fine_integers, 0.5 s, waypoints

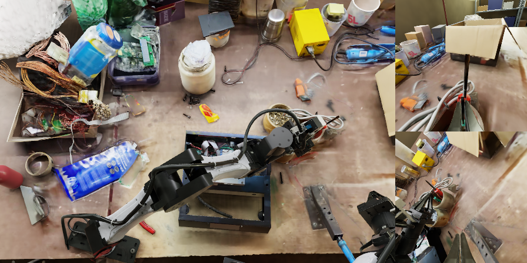R 270 -402 234, 77 1 -64, -39 -79 -48, 0. L 463 -276 126, 69 -72 -12, -73 -68 -8, 3. Camera 19 -42 1019, 35 10 -93, 27 -96 0
26993,-40179,23440,-24723,8463,-11593,0,46256,-27647,12552,18595,-8795,16972,252

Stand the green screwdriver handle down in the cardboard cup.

27002,-40159,23429,-24729,8462,-11575,0,46478,-27380,12305,18747,-8809,16945,0
